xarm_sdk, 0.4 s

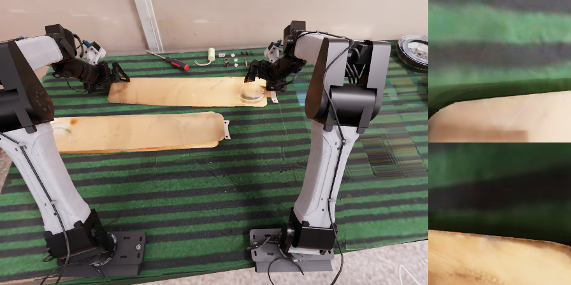R 521 -209 34, 31 39 -87, -3 -91 -42, 95. L 525 300 35, 39 -38 -84, 1 -91 41, 95. Camera -5 -33 587, 46 -2 -89, -2 -100 1
right.set_servo_cartesian([521.4, -208.9, 33.8, -154.2, -15.5, -9.4])
right.set_gripper_position(850)
left.set_servo_cartesian([524.6, 299.7, 34.9, 153.8, -20.4, 10.2])
left.set_gripper_position(850)

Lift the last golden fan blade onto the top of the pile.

right.set_servo_cartesian([522.9, -211.2, 40.8, -154.3, -17.0, -8.9])
right.set_gripper_position(849)
left.set_servo_cartesian([526.2, 301.5, 36.4, 153.2, -21.7, 9.9])
